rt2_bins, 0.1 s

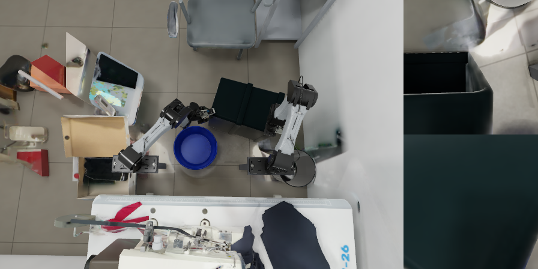R -335 43 369, -27 79 -56, 96 26 -11, 52. L -216 410 434, 9 24 -97, 95 -30 1, 0. Camera 18 -6 1705, -16 0 -99, -2 100 0

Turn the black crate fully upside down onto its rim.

0 128 128 128 128 128 128 114 128 128 126 128 128 128 254
